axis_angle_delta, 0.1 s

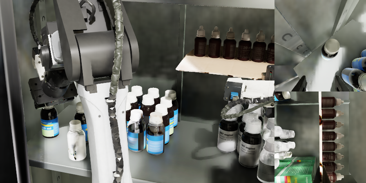R 386 -51 248, 92 40 0, 1 -1 100, 1. L 366 454 128, 44 54 -72, 77 -64 -1, 46. Camera -403 -21 526, 88 28 -39, 30 -95 0

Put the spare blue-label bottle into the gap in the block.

right gripper: 0.0
left position: 3.9 1.6 1.7; rotation: 0.20 -0.25 -0.95 10.6; gripper: 4.7
